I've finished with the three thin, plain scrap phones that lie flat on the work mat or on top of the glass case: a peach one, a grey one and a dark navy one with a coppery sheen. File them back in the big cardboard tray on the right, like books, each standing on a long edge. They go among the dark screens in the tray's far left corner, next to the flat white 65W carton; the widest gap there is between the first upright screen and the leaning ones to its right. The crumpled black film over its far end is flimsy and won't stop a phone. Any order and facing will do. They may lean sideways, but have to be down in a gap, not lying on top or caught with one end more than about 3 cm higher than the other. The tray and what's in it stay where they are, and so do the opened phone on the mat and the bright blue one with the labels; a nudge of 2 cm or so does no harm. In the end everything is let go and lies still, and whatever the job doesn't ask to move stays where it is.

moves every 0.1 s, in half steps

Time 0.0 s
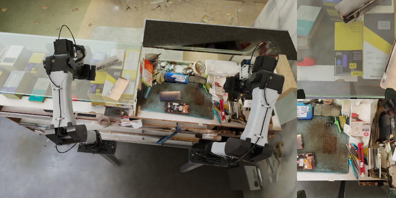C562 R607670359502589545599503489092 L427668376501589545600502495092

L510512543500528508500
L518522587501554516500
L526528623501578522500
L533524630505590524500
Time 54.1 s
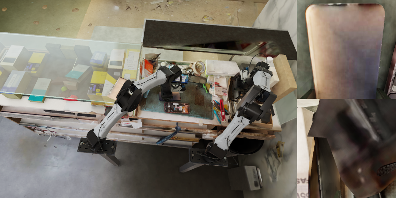C562 R646729392495596526597511480014 L535739386512599501505500400067

R502500498 L509414510
R504480498 L527404517525504485490
R506460498 L535404514543510480490
R506422498 L536404502563516481490
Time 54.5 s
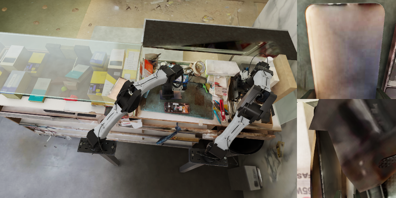C562 R646727391493597523597512479013 L537735386513599509503509400067

R510390503504498496500 L538384496579520478490
R488378501508486494518 L536374500589522476490
R464376494510476493518 L526380503589520480490
R417390482510450491509 L518392509589516484490
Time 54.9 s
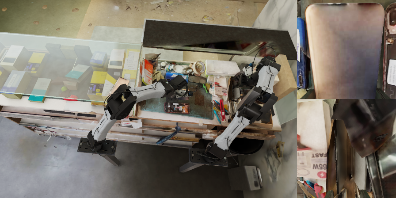C562 R643715388490598520598513483031 L547726383531583546495550413067

R381388478517428487500 L513400513591516489490
R347394472519412487500 L513400511593514489490
R336412460512406491500 L516394509593514489490
R340428456508406490500 L516392507593514491490
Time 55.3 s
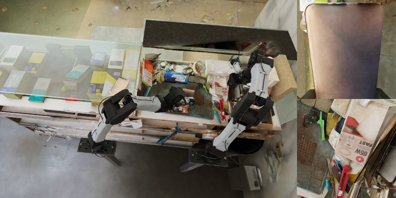C562 R620702385486597520596509525031 L553720382547550573496584446067

R344434454508406490500 L516392505592512493490
R344436454510406493500 L516398503590512495490
R344436454510406493500 L520422499588510498490
R362450463510418495500 L510472501559504513490
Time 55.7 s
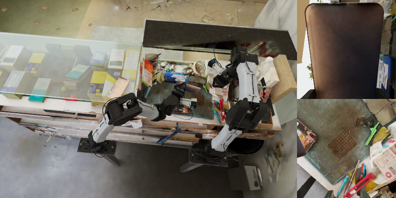C562 R594694379480597513574507567031 L557705382556503582508599490067

R379462472510432497500 L504504500531500524490
R395472481508442498500 L500488502515500515490
R395472481508446500500 L504462502510500499490
R429472486508464500500 L504458502508500494490
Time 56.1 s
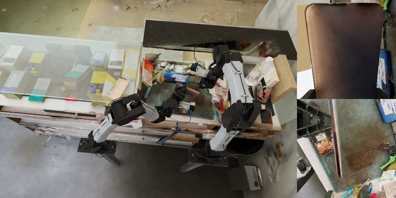C562 R575693377478597507550505586031 L557709382557504582497600497067

R464472494508480502500 L504458504506500492490
R488474495508490500500 L504462502504500492490
R494476498506494500500 L504462502504498492490
R496476496506494500500 L504464502504500492490
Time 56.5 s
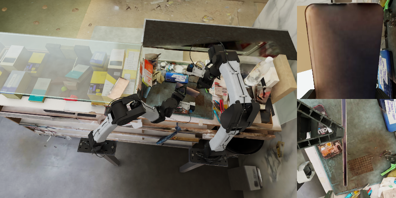C562 R573693377477597506546505589031 L557709382557503582496600499067

R498476496506496500500 L504464502502500492490
R498482498506496500500 L504468502502500492490
R498486498 L504470502502500492490
R498488498 L502476502502500494490
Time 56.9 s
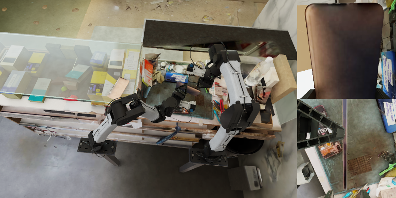C562 R572691377477597507545504589031 L558706382557501582499600500067

R498488496 L502486502
R498490498 L500496500
R498494498
hold
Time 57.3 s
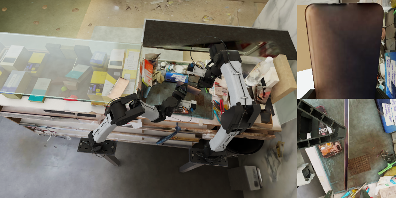C562 R573690377477597509544502590031 L558704382557500582500600500067

hold
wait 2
R490520501
R482538503498502496500
R482554503
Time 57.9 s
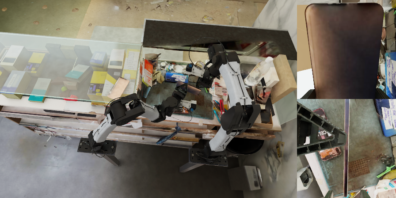C562 R570692378476597510543501590031 L558704382557499582500600501067

R488562499494504496500
R498562500494506496500
R498560500494506496500
R500544498496506496500
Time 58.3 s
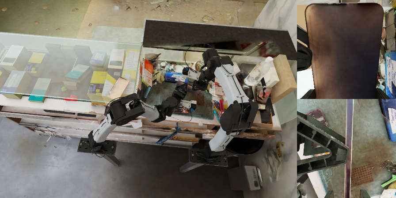C562 R568699378476597509543502590031 L558704382557499582500600501067

R504528496496506496500
R506518496496506496488
R506514496498504496488
R506514496498504496494
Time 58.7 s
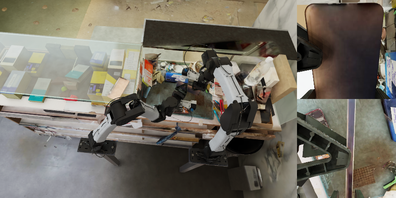C562 R568701378476597509543503590020 L558704382557499582500600501067

R506514496498504496500
R506512498498504496500
R504508500
R502504500498502498492
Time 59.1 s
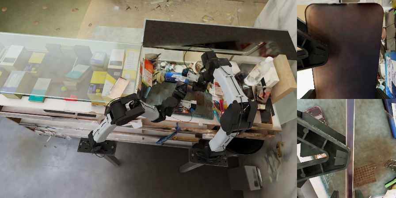C562 R568703378478597508545502589018 L558704382557499582500600501067

R502502500498500498492
hold
hold
hold
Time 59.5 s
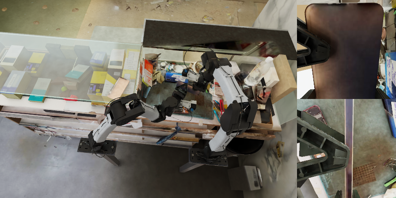C562 R569703378479597508545502589012 L558704382557499582500600501067

hold
R498502500500500500487
R498502500500500500487
R498500500500500500494
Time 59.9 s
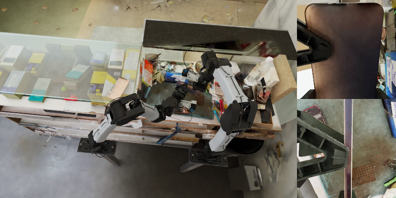C562 R569703378479597509545502589006 L558704382557499582500600501067

R498502500498500500494
R498502500500500500494
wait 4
L500502502498500500524
L500502502498500500524
L500502500498500500520
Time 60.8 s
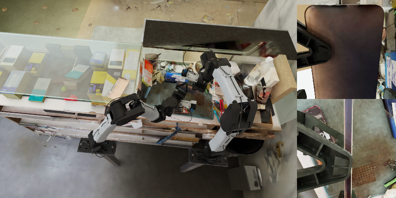C562 R568703378479597508544502590006 L558704382557499582501600500089

hold
hold
hold
hold
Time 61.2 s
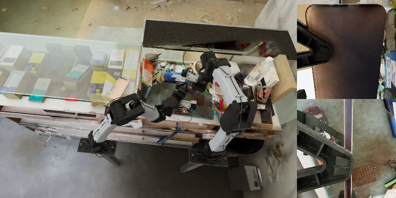C562 R568703378479597508545502590006 L558704382557499582501600500089

hold
L479492471
L459484442
R544500510500526502495 L451436433
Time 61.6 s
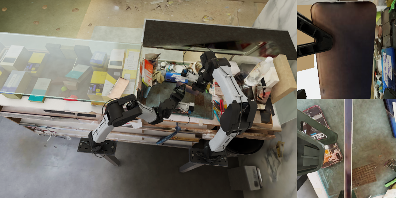C562 R569703378479597508545502589006 L554703377557502582499600499089

R587500520500554502495 L457390442498496496500
R621500528500576502495 L432384467483480487500
R629496529502582502495 L405402483465466478500
R627498526500584500495 L384452496451456472500
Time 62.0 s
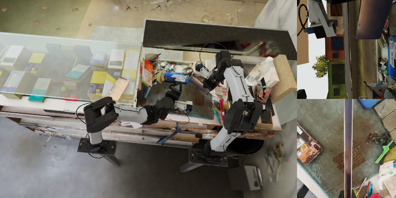C562 R588703382483597517575502566006 L542686370550511586499599488090

R629498527500586500495 L378478506444448465500
R629500531500586500495 L379492508440444459500
R632496539500588498495 L385484512442440451500
R634490543504588498495 L395462515447438441500
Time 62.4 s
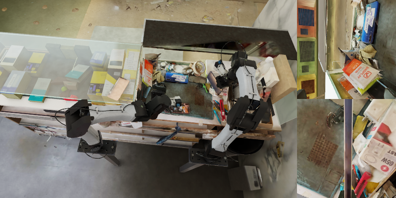C562 R609705385491597520596504526006 L520688368527540588509590457090

R638486543504590496495 L395454521447436439500
R638490535504578496495 L397460521447436441500
R635496529504566496495 L405468517445438441500
R623502516502542496495 L411476514445442445500
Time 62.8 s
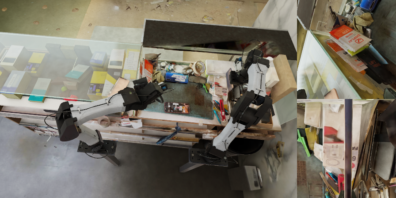C562 R630706389499597524599504487006 L498683370507562578541570441090

R616504510502524496495 L413482510443444447500
R576498506502510496495 L416486508442446451500
R538492504 L418488506440448455500
R514486505502496496495 L420488504440450457500
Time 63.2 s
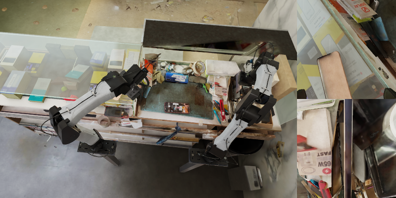C562 R642709389502597523597504477006 L480681371498581559568545442090

R505484510502494494495 L420490502440454457500
R506484508502494496495 L422496504440456459500
R506484508502494496495 L426500506438460461500
R504490508502496496495 L467506510455476472500
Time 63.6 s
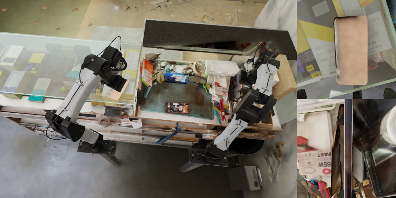C562 R643707389503597524598503478006 L458678370500596527591511461090

R502498504 L505508512477494479500
L522508509489506487500
L514506509492506494500
L507506512494504498500
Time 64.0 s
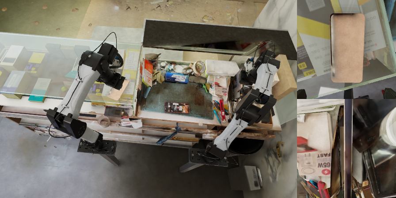C562 R643707390503597524598503479006 L459679370506597522592503462090

L505508514
L503508512
L502504506
hold
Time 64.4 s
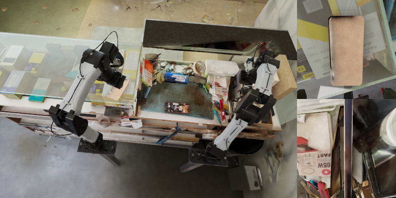C562 R643707390503597524598502479006 L460680372507598520592502461090

hold
hold
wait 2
R504504500 L502530504498500502500
R508510500500498500495 L504560506494500504500
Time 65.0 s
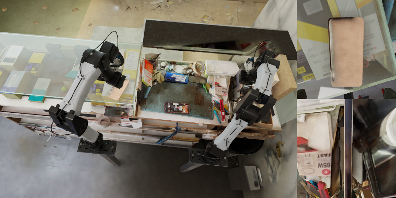C562 R643707390503597524598502479006 L461681372507598520592502460090

R506524500 L502588506490500505500
R506536498 L500596500486500505500
R504548494 L500582498490500505500
R499556486494500504495 L500570496492500504500
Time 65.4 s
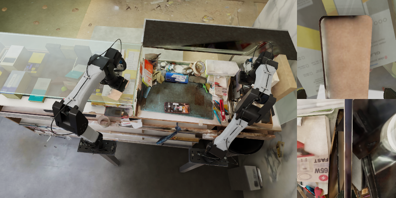C562 R644710391504597526598501480006 L461692374505599516592502460090

R503560486496500506495 L498554494494500504500
R505564486497500510495 L498542494
R503564486497500512495 L498534494
R501552486497500512495 L498528494
